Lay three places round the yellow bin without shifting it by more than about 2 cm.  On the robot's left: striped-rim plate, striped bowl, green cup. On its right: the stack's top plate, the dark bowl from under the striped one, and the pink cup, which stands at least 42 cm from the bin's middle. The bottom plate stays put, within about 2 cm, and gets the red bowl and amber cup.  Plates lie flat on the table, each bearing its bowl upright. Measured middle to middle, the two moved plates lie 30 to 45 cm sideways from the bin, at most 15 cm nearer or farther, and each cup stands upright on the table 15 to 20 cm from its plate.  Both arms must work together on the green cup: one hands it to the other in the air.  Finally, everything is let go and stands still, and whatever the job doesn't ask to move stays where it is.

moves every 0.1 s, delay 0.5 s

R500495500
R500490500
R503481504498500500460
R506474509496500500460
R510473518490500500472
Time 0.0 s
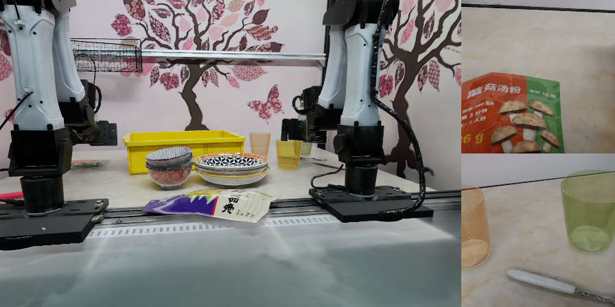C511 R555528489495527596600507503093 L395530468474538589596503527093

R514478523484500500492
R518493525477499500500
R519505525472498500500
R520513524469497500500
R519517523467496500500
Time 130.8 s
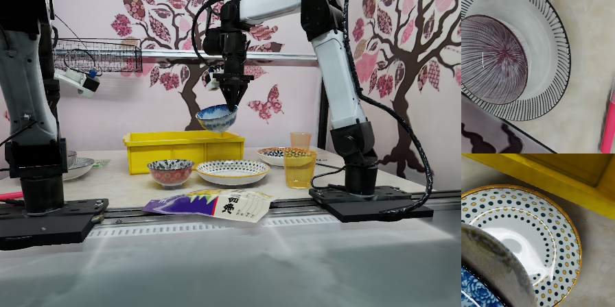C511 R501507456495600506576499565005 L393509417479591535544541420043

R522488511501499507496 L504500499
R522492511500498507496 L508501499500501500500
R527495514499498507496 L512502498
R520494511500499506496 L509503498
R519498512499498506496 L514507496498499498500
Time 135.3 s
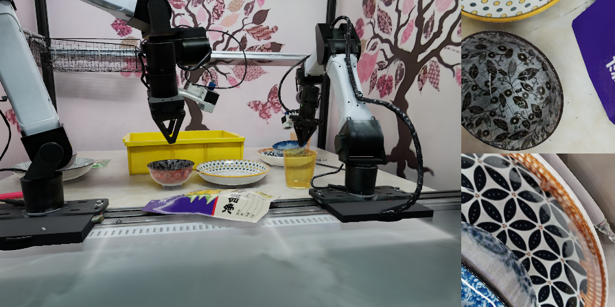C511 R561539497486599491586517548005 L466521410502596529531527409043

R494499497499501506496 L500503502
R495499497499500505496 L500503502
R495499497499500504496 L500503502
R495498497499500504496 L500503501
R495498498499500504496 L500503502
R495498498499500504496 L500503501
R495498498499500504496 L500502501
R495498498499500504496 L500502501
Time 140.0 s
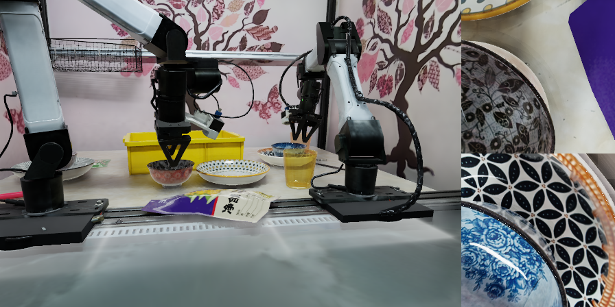C511 R559534495479597488585524546043 L467535411491597524530526408051

R504478489506500498500 L499507502
R504483493505500498500 L499505502
R504485496505500498500 L499504501
R503488497504500498500 L499503501
R503488496504500498500 L499503501
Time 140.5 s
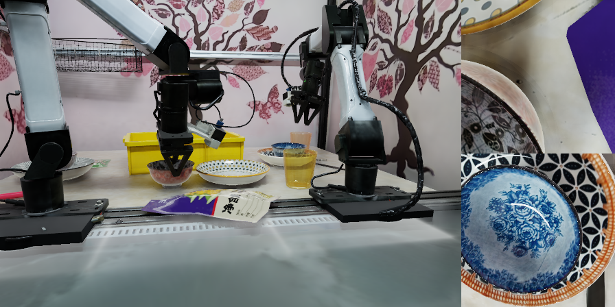C511 R559518490479598496585520548043 L468540412492597525530526408051

R503487495505500498500 L498503501
R503486495505500498500 L498503501
R503486496505500498500 L498503501
R503489498505500498500 L498503501
R503492500504500498500 L498502501
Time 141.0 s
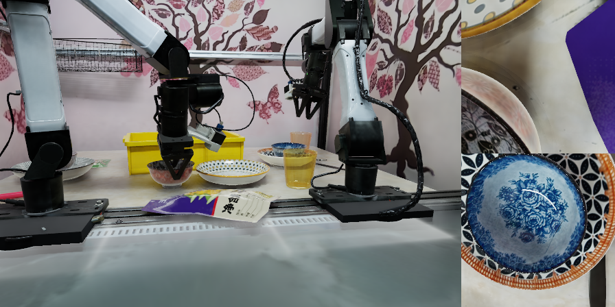C511 R559514488479598499585519549043 L468542412492596525531526409051

R503494500504500498500 L498501501
R503495501504500498500 L498500501
R503495501504500498500 L497500501
R503494502504500498500 L497500501
R503494503504500498500 L498500501
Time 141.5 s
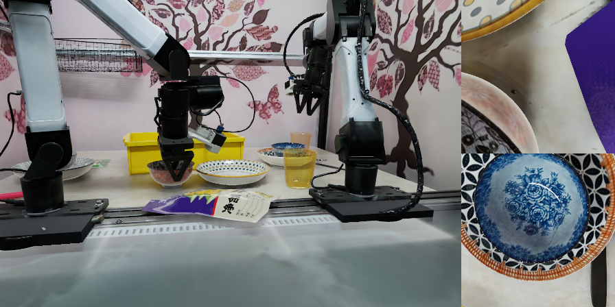C511 R559511486479598501585518549043 L468543412492596525531526409051

R503494503504500498500 L498500501
R503494503504500498500 L498500501
R503494503504500498500 L498500501
R503494503504500498500 L498500501
R503494503504500498500 L498500501
R503495503504500498500
R503495503504500498500
R503495503504500498500
R503495503503500498500
R503495503503500498500
R503496503503500498500
R503496503503500498500
R503496503503500498500
R503496503503500498500
R503496503503500498500
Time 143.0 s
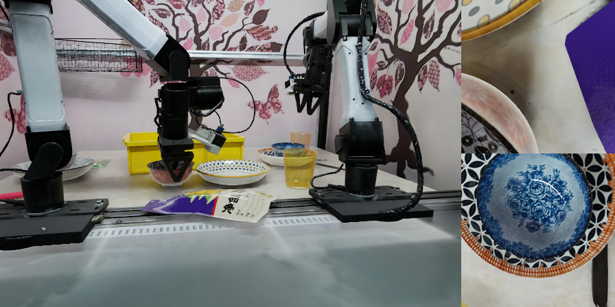C511 R559510485479598501585518549043 L468543412492596525531526409051

R503497503503500498500
R502498503
R502500502
R502501502
R501502501
R501502501
R501502501 L501500500500500499460
R501502501 L500500500500500499460
R501502500 L500500500500500500467
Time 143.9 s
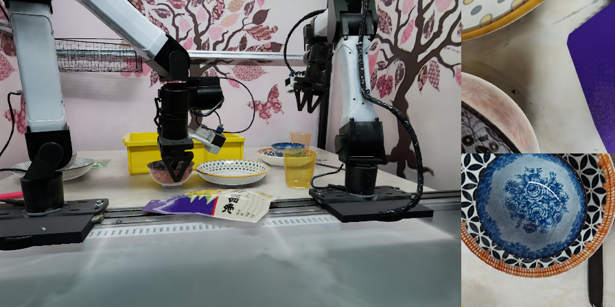C511 R560509485480598503585516550043 L468543412492596525531526409051

R501502500 L500500499500500500487
R501502500
R501502500 L500500498
R501502501 L501501497
R501502500 L501501497
L501501497
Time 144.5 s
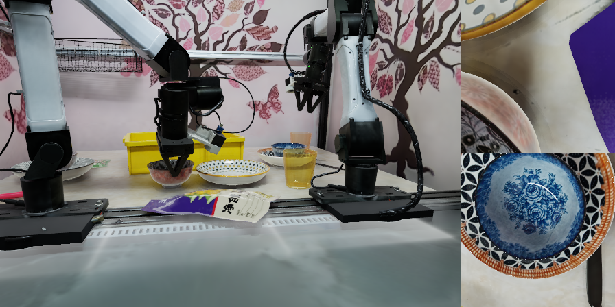C511 R560509485480598503585515550043 L468543412492596526531527409004

L501497497
L501493497
L502480497499501499497
L503468497499503499497
L511454501500506498497
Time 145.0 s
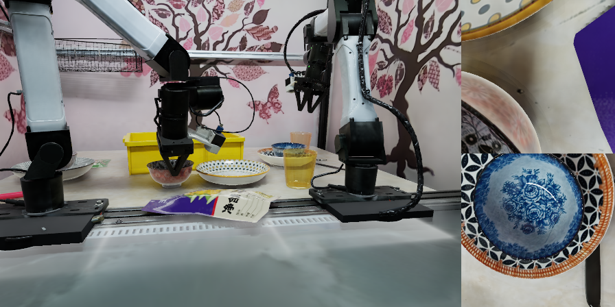C511 R560509485481598504585515550043 L468543413491596526531528409004

L517444505501508497497
L530444511502511497497
L537450514502513499497
L540469514501514502497
L539485514501513503497
L535493512501512503497
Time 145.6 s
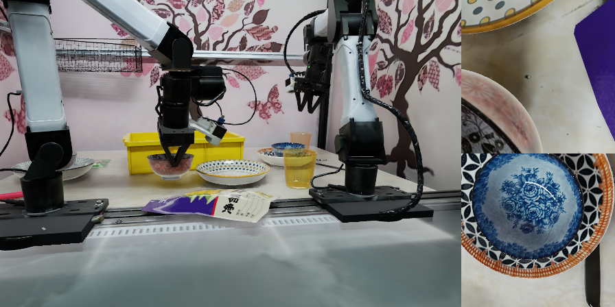C511 R560509485481598504585515550043 L469535413490596525529527408004

L536500512502512502497
L539504514503512500497
L537508513504512499497
L535516513505512498497
L532519512505511496497
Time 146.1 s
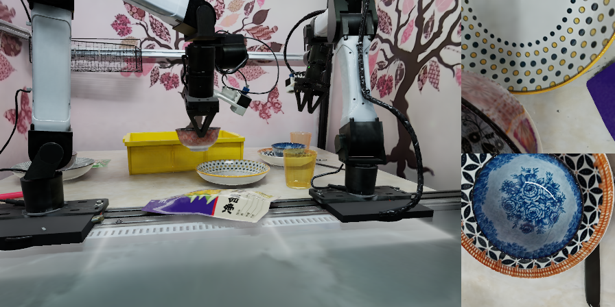C511 R560509485481598504585515550043 L484521420495596528519528406004

L529517511506510495497
L523517509506508495497
L517517505505507496497
L512516503504506497497
L511514502504505498497
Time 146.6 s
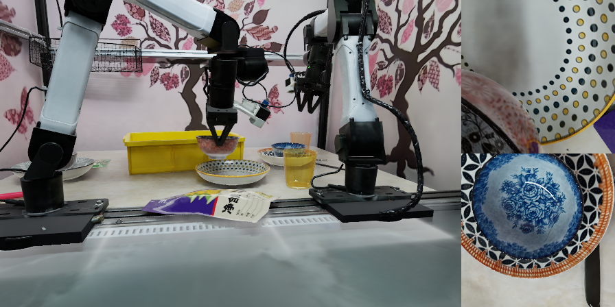C511 R560509485481598504585515550043 L495528424494596527507528404004

L511510502504504497497
L510506502504504497497
L509505502504503497497
L508506502504503497497
L508507501504503498497
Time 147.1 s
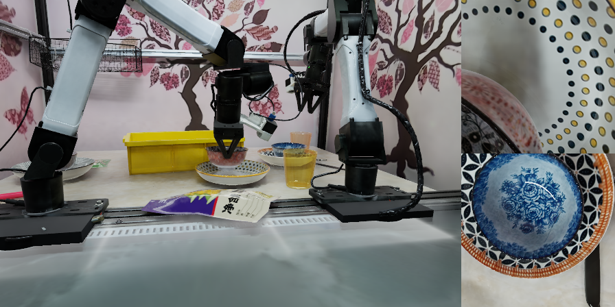C511 R560509485481598504585515550043 L499536426497596529501529404004

L507508501503503498497
L508505501503502498497
L507502501503502498497
L507501501503502498497
L506501500503502498497
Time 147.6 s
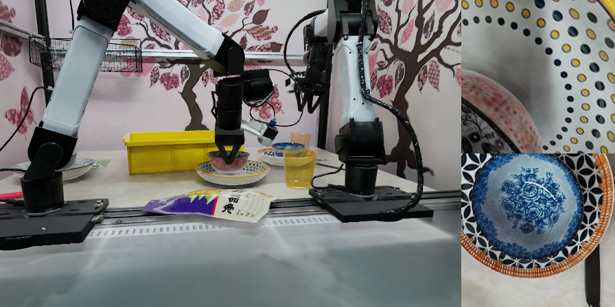C511 R560509485481598504585515550043 L500539427498596530500530404004

L506501500503502498497
L506501500503502498497
L506500499502502499497
L505500499502502499497
L505500499502502499497
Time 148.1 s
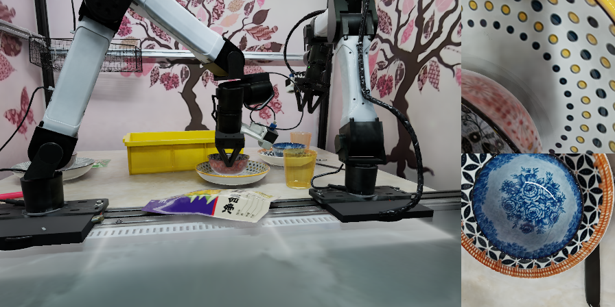C511 R560509485481598504585515550043 L500541427499595530500530405004

L505500499502502499497
L505500499502502499497
L505500499502502499497
L505500499502502499497
L504500500
L502500501
L501499502
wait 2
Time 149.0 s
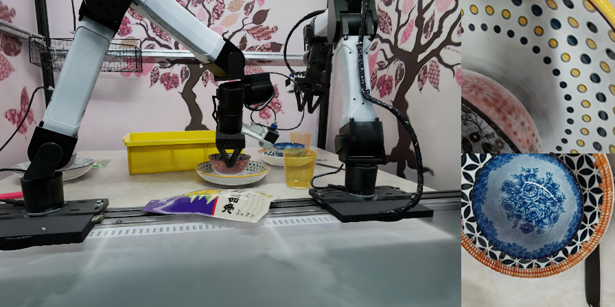C511 R560509485481598504585515550043 L501541427499595531499531405004

hold
L500501501
L500502501
L500502500500500499540
L499502500500500500540
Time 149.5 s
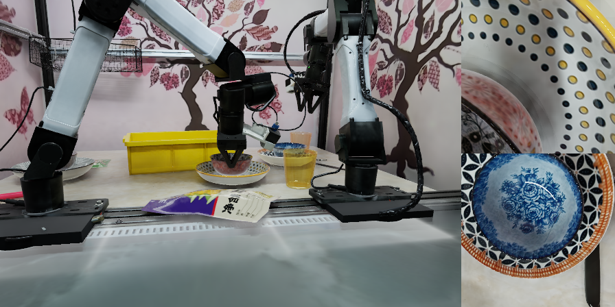C511 R560509485481598504585515550043 L501541427500595532498532405004

L499502499499500500528
L498502497
L498503497
L498503496
L498503496
L497503496
L498503496
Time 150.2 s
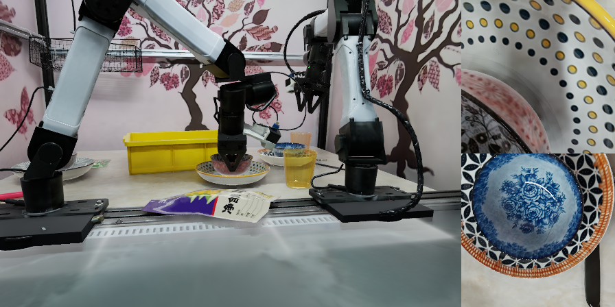C511 R560509485481598504585515550043 L502541428501594534499534406043

L497500496
L497497496
L497489495
L497481495
L495468493
L495456492
L488446488
L482439484
L476440481
L472443479
L472453479
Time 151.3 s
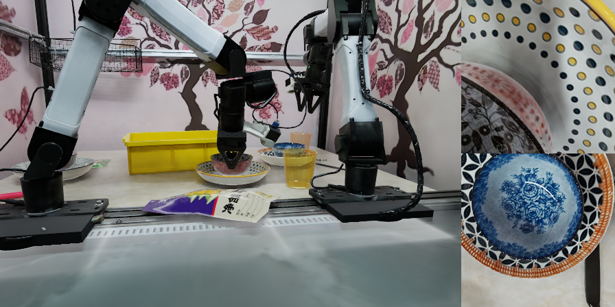C511 R560509485481598504585515550043 L501538427499594534498534406043

L474460481497499501500
L481473485497499501500
L487483489
L492489491
L495490493
